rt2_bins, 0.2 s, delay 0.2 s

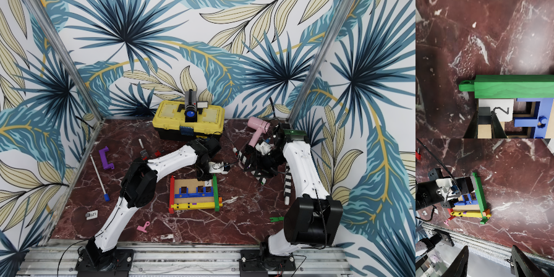R 273 -244 204, 4 49 -87, -16 -86 -49, 47. L 335 -76 33, 1 -19 -98, -100 -6 0, 13. Camera -109 -63 898, 62 -1 -79, 0 -100 2

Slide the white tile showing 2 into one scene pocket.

0 128 128 128 128 128 128 120 127 129 126 127 126 128 182
